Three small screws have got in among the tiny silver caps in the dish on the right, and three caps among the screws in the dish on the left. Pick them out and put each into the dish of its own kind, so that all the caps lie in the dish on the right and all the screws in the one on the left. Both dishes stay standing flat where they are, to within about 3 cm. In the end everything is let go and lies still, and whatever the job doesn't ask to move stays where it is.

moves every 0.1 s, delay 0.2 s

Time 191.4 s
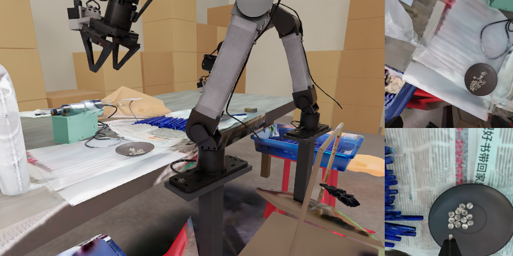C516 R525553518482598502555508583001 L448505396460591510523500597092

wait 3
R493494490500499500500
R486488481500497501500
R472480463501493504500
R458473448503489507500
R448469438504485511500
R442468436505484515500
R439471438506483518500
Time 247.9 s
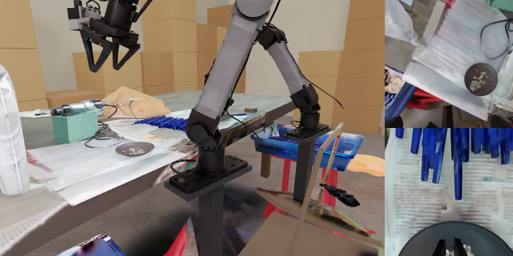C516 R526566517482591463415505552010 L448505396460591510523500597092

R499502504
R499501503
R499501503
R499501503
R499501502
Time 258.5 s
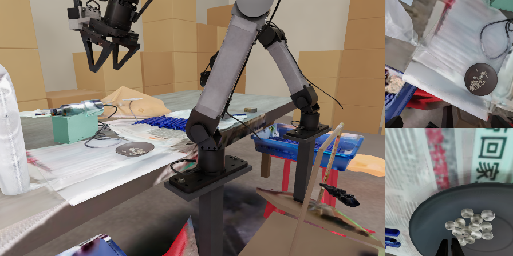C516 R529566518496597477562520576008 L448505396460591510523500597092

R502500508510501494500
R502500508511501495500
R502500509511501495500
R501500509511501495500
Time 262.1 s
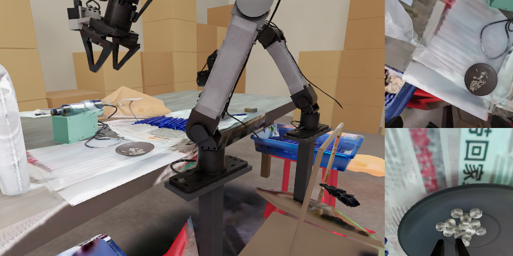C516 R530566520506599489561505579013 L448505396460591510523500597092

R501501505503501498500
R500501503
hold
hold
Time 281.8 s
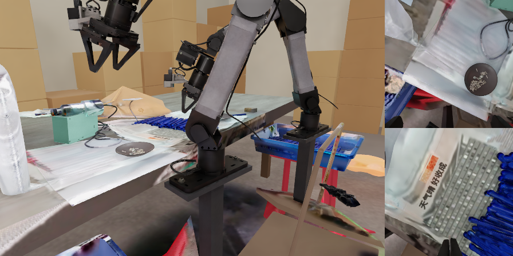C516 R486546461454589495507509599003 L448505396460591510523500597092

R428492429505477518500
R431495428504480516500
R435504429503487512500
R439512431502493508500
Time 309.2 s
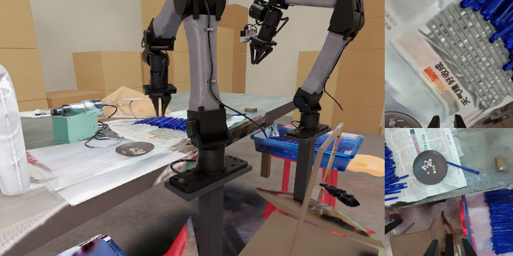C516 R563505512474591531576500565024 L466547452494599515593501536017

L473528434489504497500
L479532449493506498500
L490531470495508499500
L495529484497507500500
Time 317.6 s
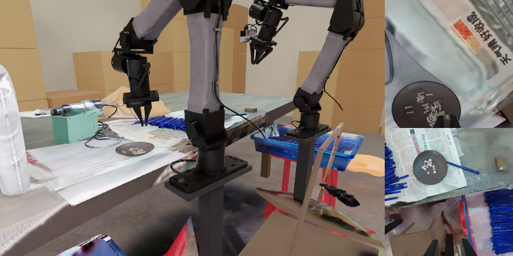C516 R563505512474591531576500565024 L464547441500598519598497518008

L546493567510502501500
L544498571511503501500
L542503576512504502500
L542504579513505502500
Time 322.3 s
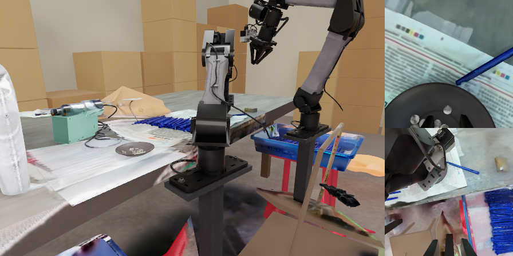C516 R563505512474591531576500565024 L533565531507588548599500485028

L500490501502500500500
L501482503503500499500
L501475505505500499500
L501465506507500499500
L501456507509500498500
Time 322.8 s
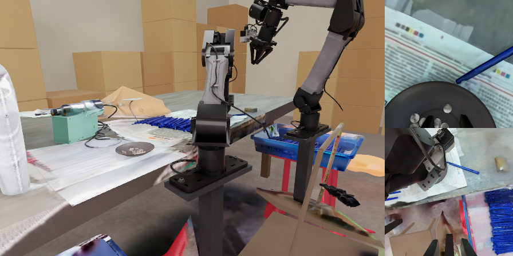C516 R563505512474591531576500565024 L533565531507588547599500485028

L495446499508500499500
L489442489506499499500
L474452466504495500500
L460465447502490500500
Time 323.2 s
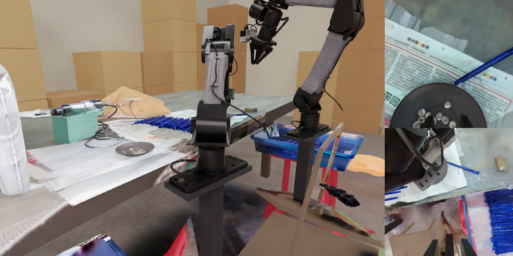C516 R563505512474591531576500565024 L533553531508585553599500485028

L447480436502483500500
L442483443506478500500
L442486447508474501500
L443488449509472502500
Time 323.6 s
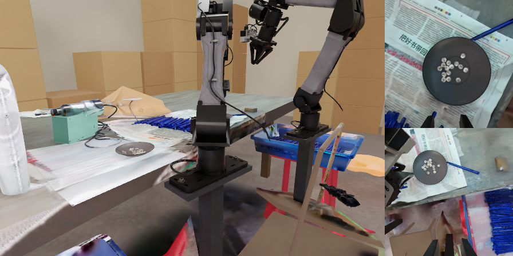C516 R563505512474591531576500565024 L520547508501587549600500497028

L442490448510470503500
L441491446509468503500
L440493444509466503500
L439494444508465503500
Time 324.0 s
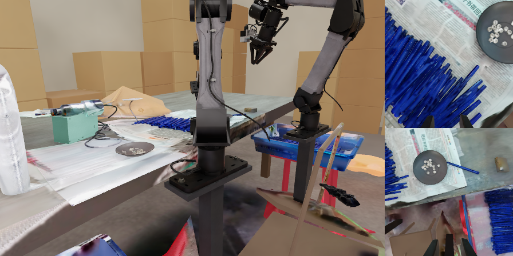C516 R563505512474591531576500565024 L503546486486586549597502524028

L440496441507466503500
L440498439507467504500
L441500436506469504500
L441502435504470504500
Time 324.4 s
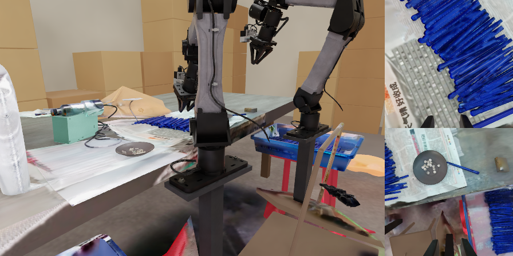C516 R563505512474591531576500565024 L486545466469584544584502554028

L442505435504474504500
L445509434502477504500
L449518435501484503500
L453522442501491503500
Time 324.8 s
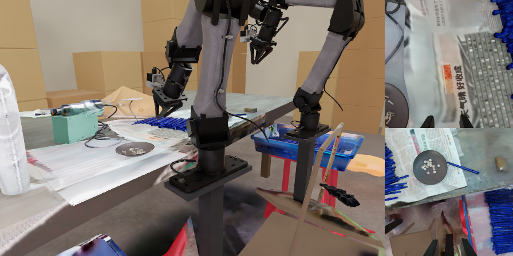C516 R563505512474591531576500565024 L467547443455582535562501578028

L464529459502499502500
L474531475503506503500
L484526495504509504500
L490522505504510504500
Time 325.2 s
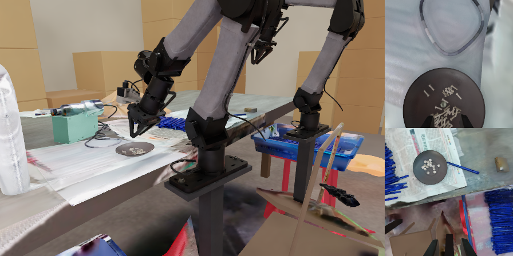C516 R563505512474591531576500565024 L454556422450583525549503587028

L492511511505508504500
L493503510505505504500
L494499508504504504500
L496500505503503503500
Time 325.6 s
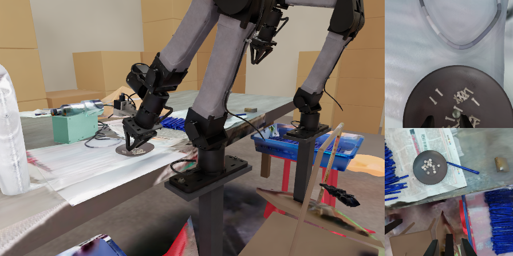C516 R563505512474591531576500565024 L452562422451583529554503584028

L498502503502502502500
L499503502
L499503502
L499501502
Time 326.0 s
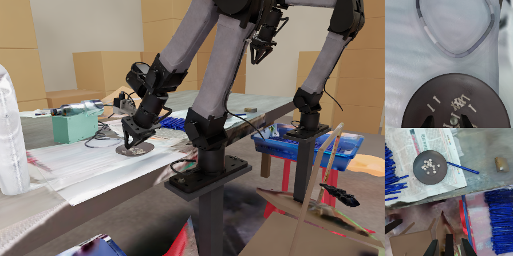C516 R563505512474591531576500565024 L452562423450581531555502584028

hold
hold
hold
hold
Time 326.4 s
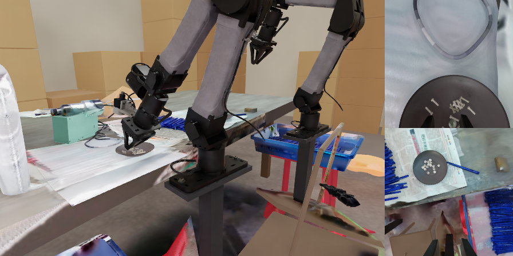C516 R563505512474591531576500565024 L451562424450580532556502583028

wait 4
L501502499
L501504499500500498500
L501505499
L501505500499500498500
L501504500
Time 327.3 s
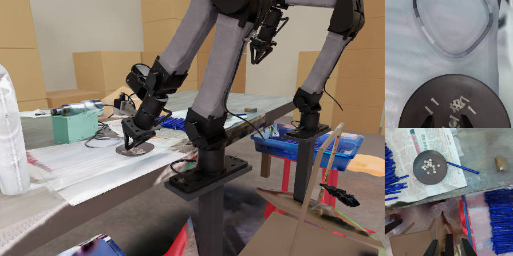C516 R563505512474591531576500565024 L452563423451581531555501583028

L501503501499501499500
L501503501
L501503501499501499500
L501502501
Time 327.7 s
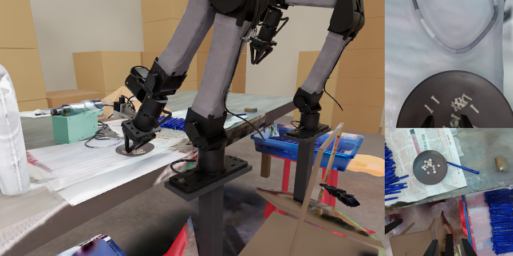C516 R563505512474591531576500565024 L452565423452582530555502583028

L501501501
L501501501
L501502501
L501502501
L501502501
hold
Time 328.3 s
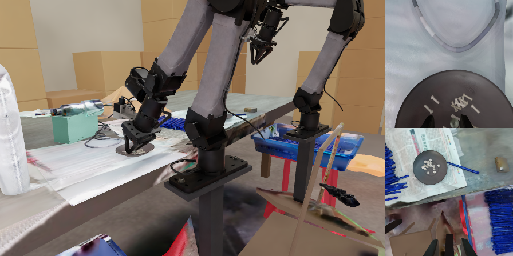C516 R563505512474591531576500565024 L452565423452582530555502583028

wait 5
L502501499499500498500
L503502499
L503502499
L503502499
L503502498499500498495
L503502498499500498495
L502502498499499498495
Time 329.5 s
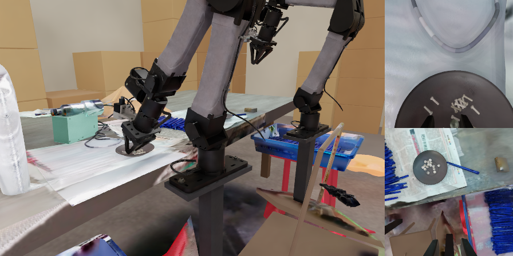C516 R563505512474591531576500565024 L452565423452582531556502583026

L502502497498499498495
L501502497498499498495
L501502497498499499495
L501502496
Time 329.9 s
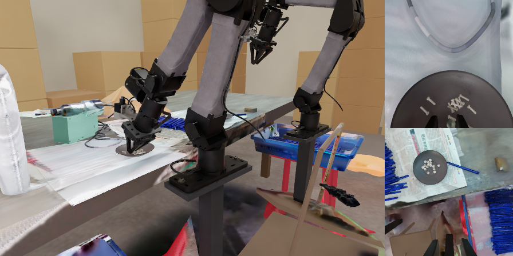C516 R563505512474591531576500565024 L452565424454583532557500582019

L500501496
L499501496
L499501496
L499501496
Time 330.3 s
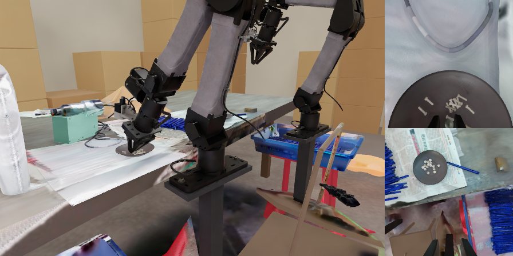C516 R563505512474591531576500565024 L453565424454583532557500582016

L500501497
L500501497
L500501497
L500501497
L501502497
L501502498499500499500
L501502498
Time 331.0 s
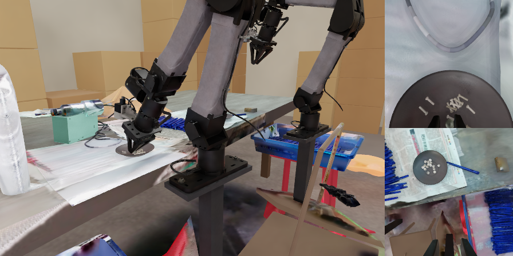C516 R563505512474591531576500565024 L452565424453583531557501582016

L502502499
L502502500
L502501500
L502501500
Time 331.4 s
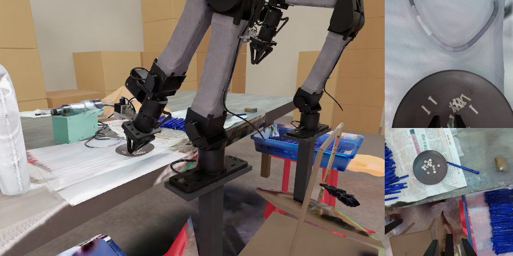C516 R563505512474591531576500565024 L452565423453583530556502583016

L502501500
L502501500
L502501500
L502501501
L502501501
L502501501
L502501501
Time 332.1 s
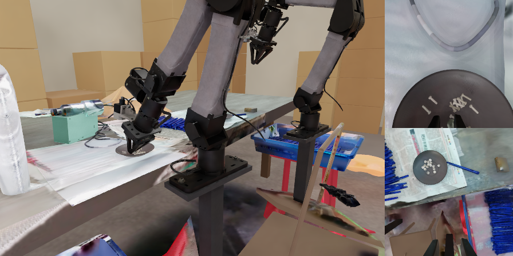C516 R563505512474591531576500565024 L452565423453583530556501583016

L502501501
L501500500
L500499500
L500499499
L500499499
L499499498500500500495
L499500498500500500495
L499500497
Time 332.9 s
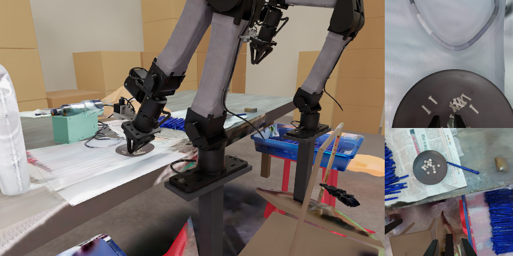C516 R563505512474591531576500565024 L452565423454583531556500583014

L499500497
L499500496499499501506
L499500496498499501506
L499500497
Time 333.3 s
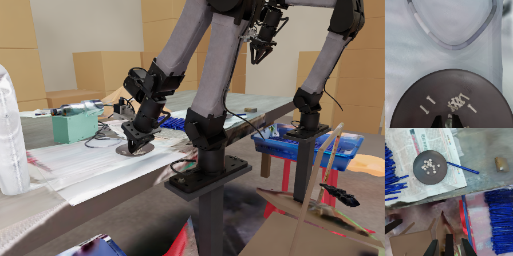C516 R563505512474591531576500565024 L453565423455584531557499582014

L500500498
L500501498
L500501498
L500501498
L500502497498500500500
L500502497
L500502497
L500502498
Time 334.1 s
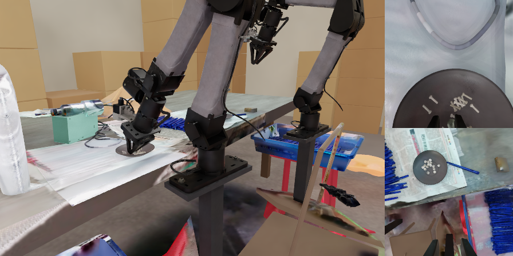C516 R563505512474591531576500565024 L452566423455584531556500583017

L500501498
L500501498
L500501498
L500501498
hold
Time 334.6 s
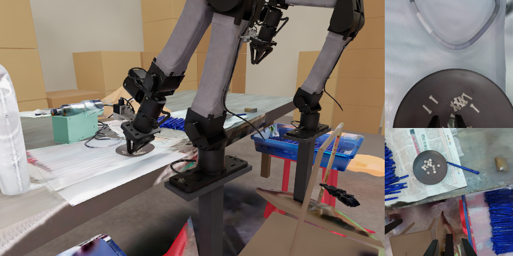C516 R563505512474591531576500565024 L452566423455584531557501582017

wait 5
L501501500500500500495
L501501500500500500495
L501502500500499499494
L501502499500499499495
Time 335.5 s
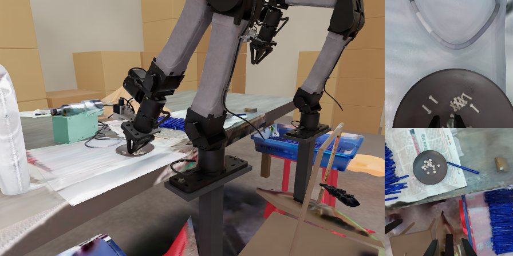C516 R563505512474591531576500565024 L453566423455584530557501582013

L501501499500499500495
L501502499500499500495
L501502499500499500495
L501502499500499500495
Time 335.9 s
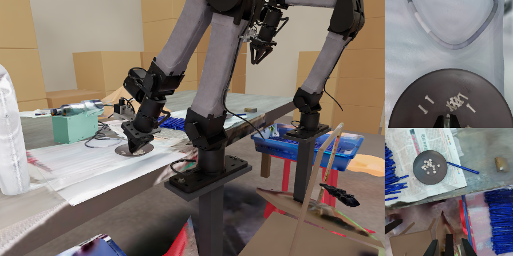C516 R563505512474591531576500565024 L453566423455584530557501582007

L501502499500499500495
L501501499500499500507
L499497500501499501500
L498493501502499503500
L495485503505499505500
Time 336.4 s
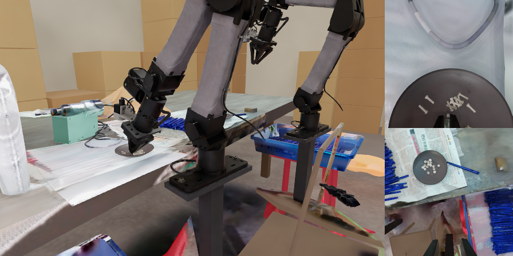C516 R563505512474591531576500565024 L453566423455584530557501582007

L492477505507499508500
L495471506502500500500
L496465510498501493500
L496460515497501489500
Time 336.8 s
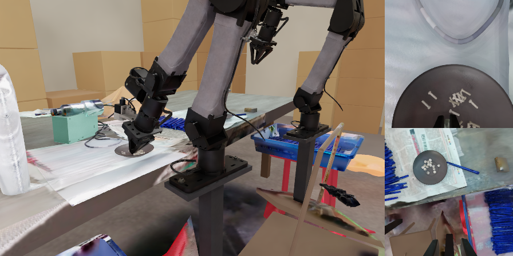C516 R563505512474591531576500565024 L454565420455585526556504583007

L495459518498501488500
L496469517502501493500
L496477516505501497500
L494481518509501502500
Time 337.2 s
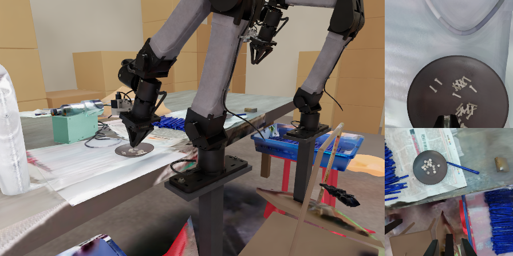C516 R563505512474591531576500565024 L455559419470594514556506583007

L488479523511501505500
L482477527513501507500
L481476528513501508500
L482478527513502508500
